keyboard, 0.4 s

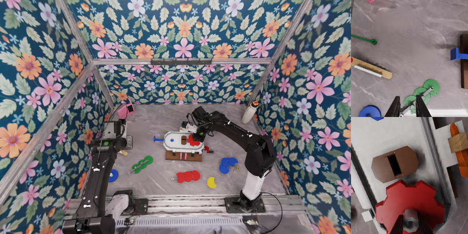R 121 755 456, -25 96 13, 42 -2 91, 18. L -258 670 385, -1 82 57, 100 -1 2, 20. Camera 883, 0 77 64, 100 0 0

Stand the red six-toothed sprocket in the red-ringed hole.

R> f9 x14
